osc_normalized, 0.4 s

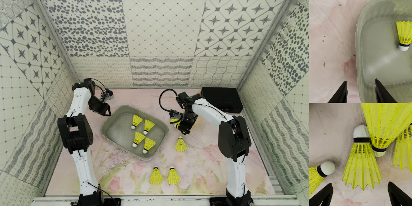R 383 -142 62, 4 -5 -100, 85 -52 6, 83. L 455 328 104, 10 -30 -95, -50 -84 21, 42. Camera -104 49 878, 64 0 -77, -1 -100 0

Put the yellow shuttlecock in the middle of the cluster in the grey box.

[0.008, -0.009, -0.162, -0.001, -0.004, 0.000, -0.83, 0.000, 0.000, 0.000, 0.000, 0.000, 0.000, 0.08]
